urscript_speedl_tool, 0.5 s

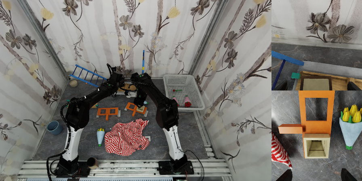R 35 760 509, 0 100 1, 34 -1 94, 62. L -155 737 707, -7 53 84, 100 -2 9, 81. Camera 891, 0 77 63, 100 0 0

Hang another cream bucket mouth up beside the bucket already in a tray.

speedl(in_tool([0.000, 0.002, -0.004, -0.01, 0.01, 0.01]), a=5) # right
rq_move(87) # right
speedl(in_tool([0.000, -0.001, 0.001, 0.00, 0.00, 0.00]), a=5) # left
rq_move(37) # left
